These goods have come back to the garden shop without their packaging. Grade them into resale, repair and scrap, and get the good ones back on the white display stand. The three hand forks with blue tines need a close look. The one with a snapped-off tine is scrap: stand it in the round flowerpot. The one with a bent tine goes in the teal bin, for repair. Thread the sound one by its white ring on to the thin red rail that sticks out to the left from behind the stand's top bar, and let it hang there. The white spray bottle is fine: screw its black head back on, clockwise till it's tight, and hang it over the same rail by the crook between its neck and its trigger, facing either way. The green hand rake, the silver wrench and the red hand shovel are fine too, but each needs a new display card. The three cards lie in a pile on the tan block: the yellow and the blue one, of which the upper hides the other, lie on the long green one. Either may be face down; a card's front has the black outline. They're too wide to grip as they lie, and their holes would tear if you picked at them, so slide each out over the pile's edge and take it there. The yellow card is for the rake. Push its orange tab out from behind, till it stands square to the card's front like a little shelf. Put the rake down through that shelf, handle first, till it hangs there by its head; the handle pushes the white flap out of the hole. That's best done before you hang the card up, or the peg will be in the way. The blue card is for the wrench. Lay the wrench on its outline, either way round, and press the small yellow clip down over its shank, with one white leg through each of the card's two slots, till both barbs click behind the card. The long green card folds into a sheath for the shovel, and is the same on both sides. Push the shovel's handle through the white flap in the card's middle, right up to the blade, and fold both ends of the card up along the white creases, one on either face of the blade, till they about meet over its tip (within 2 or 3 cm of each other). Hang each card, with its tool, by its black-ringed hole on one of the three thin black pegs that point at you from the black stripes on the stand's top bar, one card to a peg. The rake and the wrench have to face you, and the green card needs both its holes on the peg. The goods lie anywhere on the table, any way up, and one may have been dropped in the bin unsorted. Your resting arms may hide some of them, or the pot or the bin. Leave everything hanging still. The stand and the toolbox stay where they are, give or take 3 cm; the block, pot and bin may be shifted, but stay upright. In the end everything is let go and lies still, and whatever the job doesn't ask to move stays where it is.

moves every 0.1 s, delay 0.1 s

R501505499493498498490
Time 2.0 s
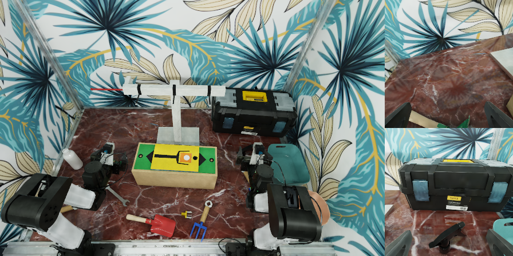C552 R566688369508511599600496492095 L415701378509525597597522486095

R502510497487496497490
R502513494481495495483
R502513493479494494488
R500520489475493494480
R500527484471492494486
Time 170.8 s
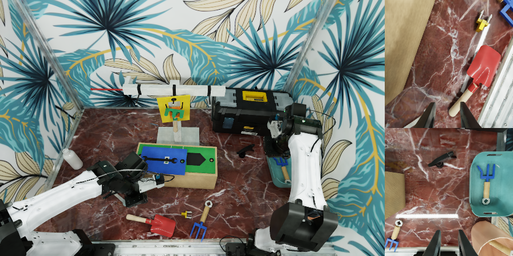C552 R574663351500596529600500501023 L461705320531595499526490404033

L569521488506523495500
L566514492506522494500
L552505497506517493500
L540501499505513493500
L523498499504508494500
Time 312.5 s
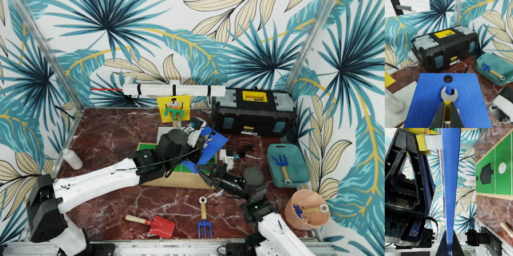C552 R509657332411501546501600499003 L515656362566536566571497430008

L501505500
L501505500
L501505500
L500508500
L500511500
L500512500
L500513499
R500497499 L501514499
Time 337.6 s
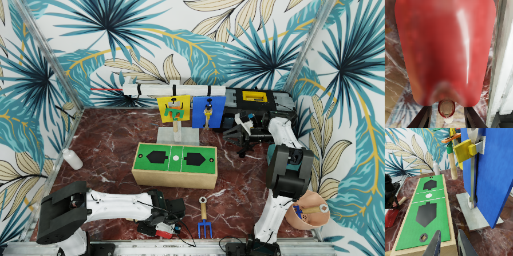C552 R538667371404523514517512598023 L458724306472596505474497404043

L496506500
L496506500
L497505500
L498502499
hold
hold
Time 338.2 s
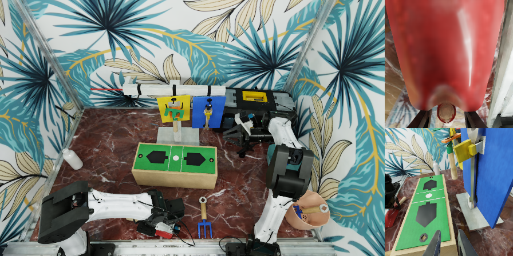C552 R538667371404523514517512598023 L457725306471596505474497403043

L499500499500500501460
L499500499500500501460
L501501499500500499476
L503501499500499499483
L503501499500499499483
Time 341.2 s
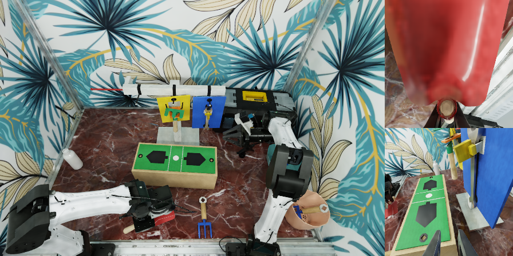C552 R538667371404523514517512598023 L455715302493599493539496408017

L491488502499452490490
L493490504498452490490
L494491504497452491490
L496492507496452491490
L496493508496452492490
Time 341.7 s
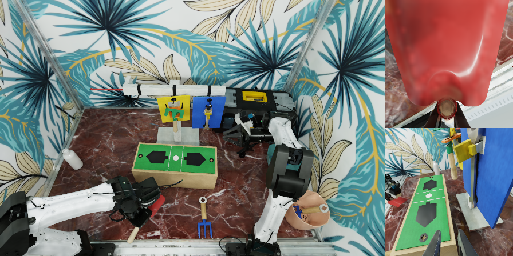C552 R538667371404523514517512598023 L454713301512599489584484448017

L496495510495452493490
L496496510495452494490
L496498512494452496490
L496499512493452497490
L495500512491452498490
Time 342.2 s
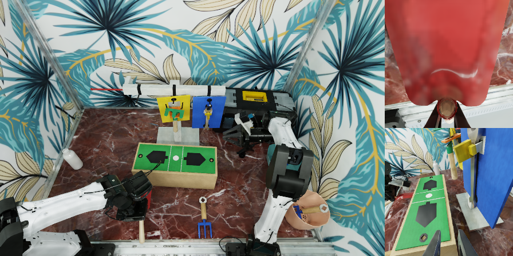C552 R538667371404523514517512598023 L456714302527596491596474507017

L495501512489452500490
L495501511486453501490
L496502510484453503490
L495505507482457504490
L496506506482460504490
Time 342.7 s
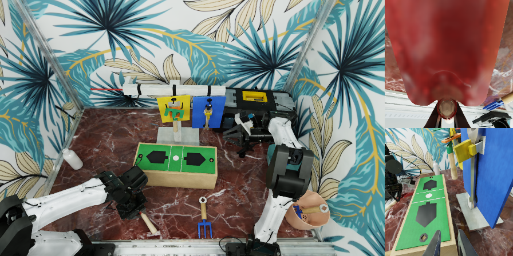C552 R538667371404523514517512598023 L458716306533594491574480564017

L496511504487471503490
L496516503492480503490
L496519500496490503490
L495519501499495503490
L495511503501498502490
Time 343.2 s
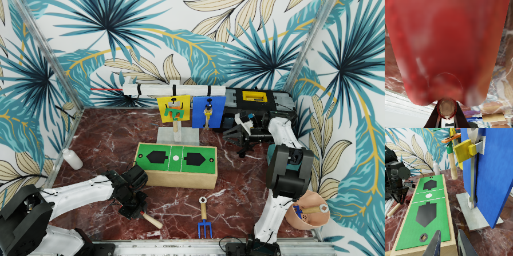C552 R538667371404523514517512598023 L459722307535593487551493586017

L494508501
L493507500
L492506499
L492505499501501503490
L492505498501501503490
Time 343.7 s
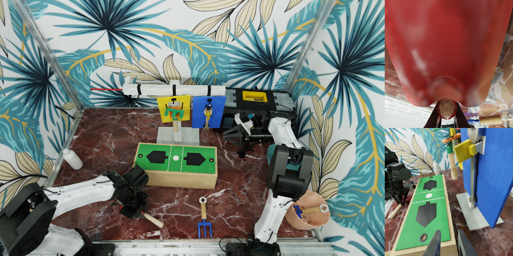C552 R538667371404523514517511598023 L460724307535593488548493587017

L492505498501501503490
L492505498501502503490
L491504498501502503490
L491504498500502503490
L491504498500502503490
L491504498500502503490
L491504498500502503490
L491504498500502503528
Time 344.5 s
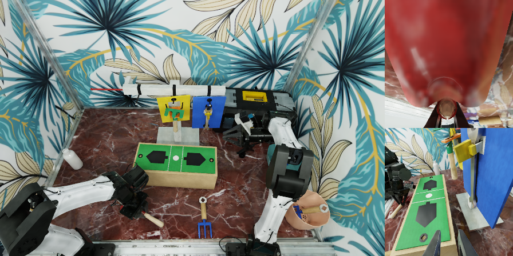C552 R538667371404523514517511598023 L460724308535593488548493588017

L491504498500502503528
L492503499501502503522
L493499499501502503500
L494498499501502503500
L494498499501501503500
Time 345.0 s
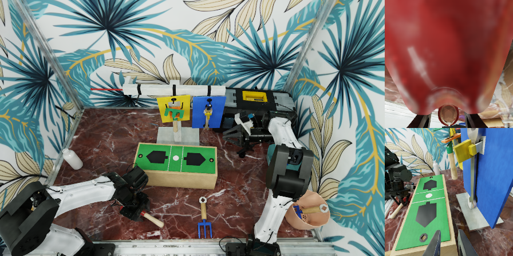C552 R538667371404523514517511598023 L459725307535593488549493587043

L496498500
L498497501
L499497501
L500498501
L501498502
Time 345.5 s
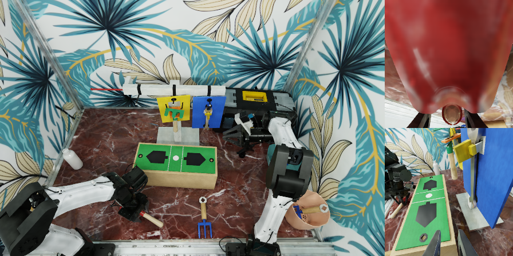C552 R538667371404523514517511598023 L458725307533594487550494587043

L502499502
L502499502
L502499502
L502499502
L502499501
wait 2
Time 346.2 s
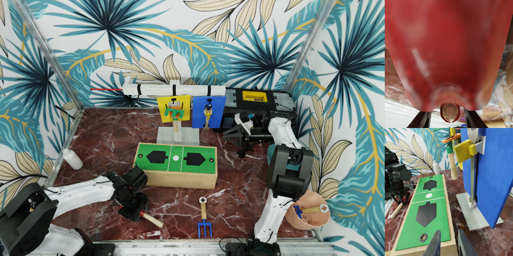C552 R538667371404523514517511598023 L458725307533594488550494587043

hold
L497487503
L492474505501501499500
L489465509505504497500
L486464509507509496500
L485470508513517496491
L486474510519523495491
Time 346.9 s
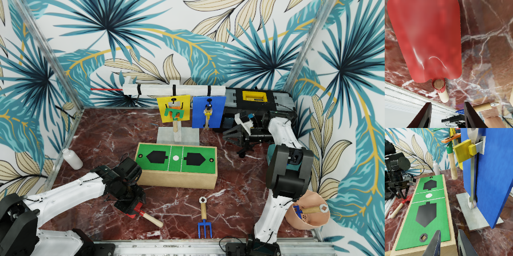C552 R538667371404523514517511598023 L456714312538593495551484584042

L488473514526530494487
L490470519531533493492
L493467523533537494487
L497464525534539495491
L502462528535541495487
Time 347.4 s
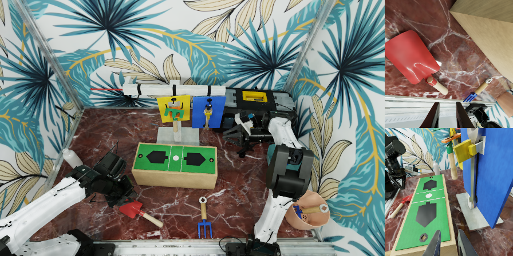C552 R538667371404523514517511598023 L451702319547588512571455554021

L506462528535542495491
L510464530534544495491
L514465532535545496495
L517472536535546497493
L519478538535546498500
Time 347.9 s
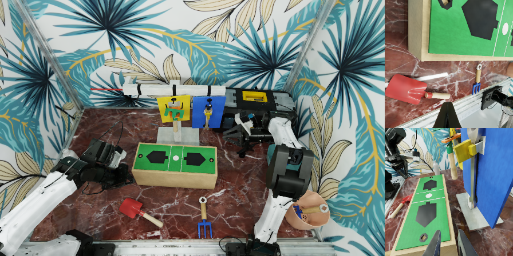C552 R538667371404523514517511598023 L451689331557579520581442496001

L520484542536546499500
L521485545538545499500
L522487549539545499500
L523488552540545499500
L524488556540545499500
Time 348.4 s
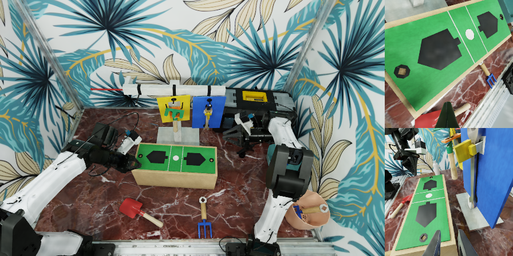C552 R538667371404523514517511598023 L456686347565574515565455439000

L525488557540545498500
L524487555538541497500
L522487551535538496500
L518488539528531495500
L514490530522526495500
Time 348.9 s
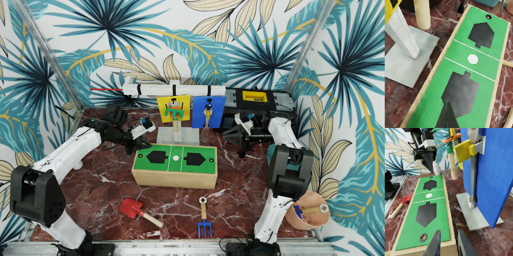C552 R538667371404523514517511598023 L464683370570570512528488405000

L510495519516520495500
L509497514512516495500
L507502511509513495500
L507505511507511495500
L506511509505508496500
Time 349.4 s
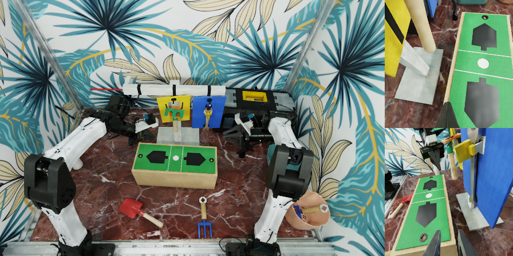C552 R538667371404523514517511598023 L467681378573567509508505400000

L505516507504506496500
L504520506503505496500
L504525505502504495500
L504522504501503496500
L504515504501503496500
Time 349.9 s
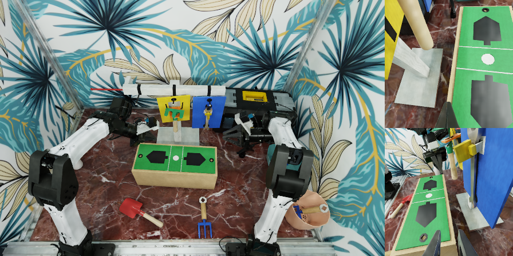C552 R538667371404523514517511598023 L467686379574567508503507400000

L504508505502502496500
L503506504502502495500
L503506503501502496500
L503506502500502496500
L503504502500502496500
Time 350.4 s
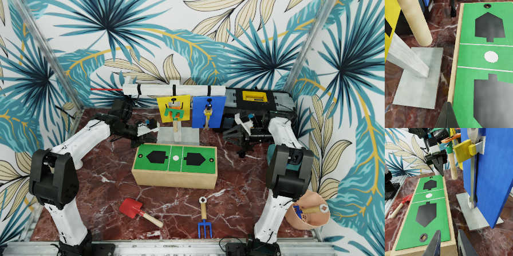C552 R538667371404523514517511598023 L468688379575566508503508400000

L502504501500502497500
L501503500
hold
hold
hold
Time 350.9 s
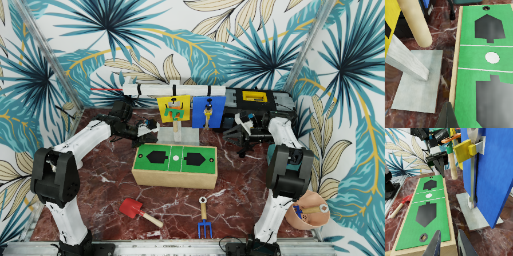C552 R538667371404523514517511598023 L469689380577564507502509400000

hold
L499505500
L499508500
L500510501
L500509502
L500507502
L500506502
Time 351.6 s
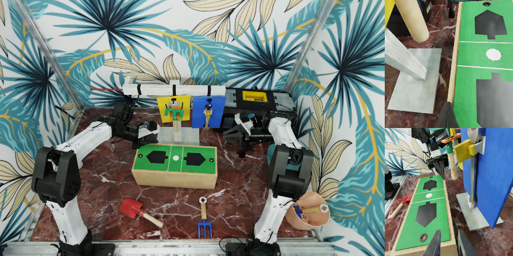C552 R538667371404523514517511598023 L468692380577564506501508400000

L500506501
L500506501
L500504501
L500502502
hold
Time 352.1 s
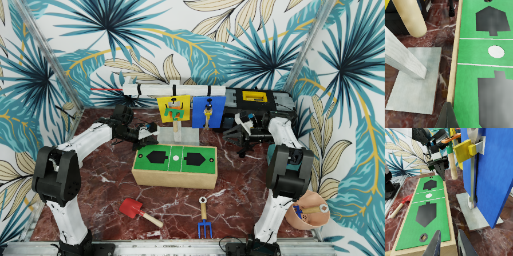C552 R538667371404523514517511598023 L468694380577564506501508400000

hold
hold
L500501497
L499502494
L499502489
L499502485
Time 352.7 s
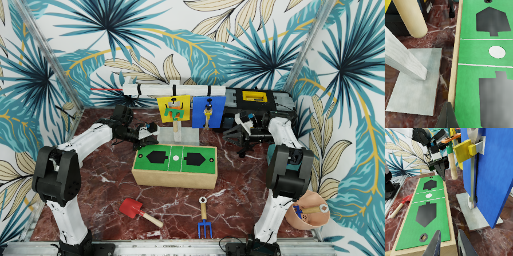C552 R538667371404523514517511598023 L469694380578562507501510400000

L498502479499499503500
L498502473497499503500
L497502470497498504500
L497503469496498504500
L498503470496498504500
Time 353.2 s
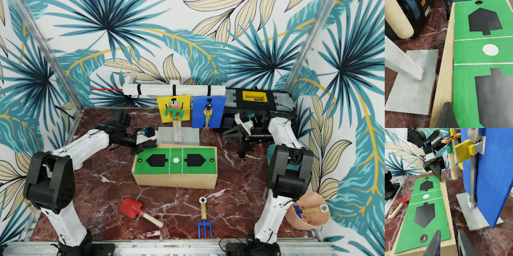C552 R538667371404523514517511598023 L468694374579561508501512401000

L499502471497498504500
L499502478497498504500
L499502479497498504500
L499502482497498504500
L499502481497498504500
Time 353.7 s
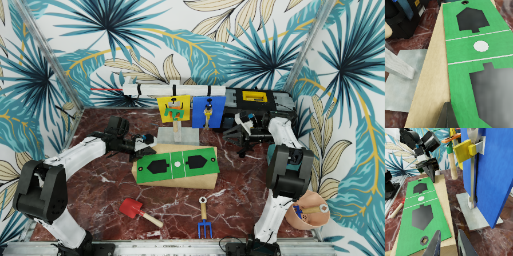C552 R538667371404523514517511598023 L468694367579561508501512401000

L499502483497498504500
L499502484497498503500
L498502484497498503500
L499502483497498503500
L499502483497499504500
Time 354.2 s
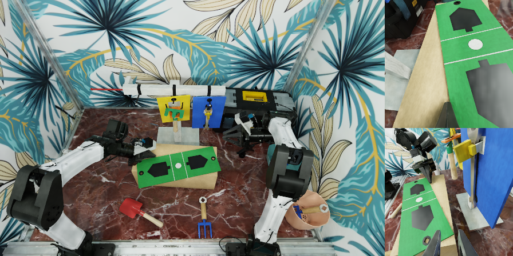C552 R538667371404523514517511598023 L467694363579561508501512401000

L499502485497499504500
L499501489497498504500
L499501490497498504500
L499501491497498504500
L499501492497498504500
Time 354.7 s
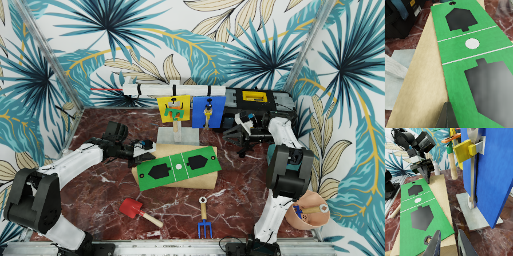C552 R538667371404523514517511598023 L468694361579561508501512401000

L499501492497498503500
L498501493497499503500
L498501496
L499501498
hold
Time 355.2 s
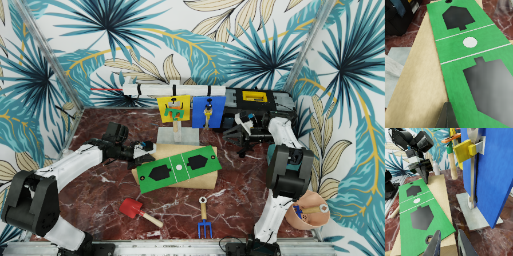C552 R538667371404523514517511598023 L467694359577563507502510400000

hold
hold
hold
R498500489499499498507 L500500506
R496499478498499496507 L501498511
R488499470495496494513 L501498512
